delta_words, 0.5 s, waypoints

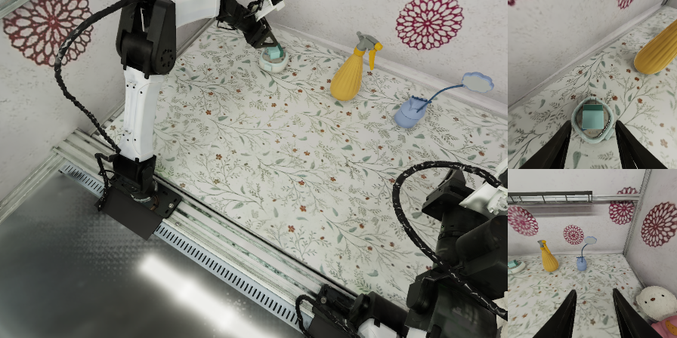R 367 423 189, 51 16 85, 86 0 -51, 47. L 52 582 738, 73 65 22, 29 0 -96, 58. Camera 694, 0 90 44, 100 0 0

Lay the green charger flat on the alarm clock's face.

done
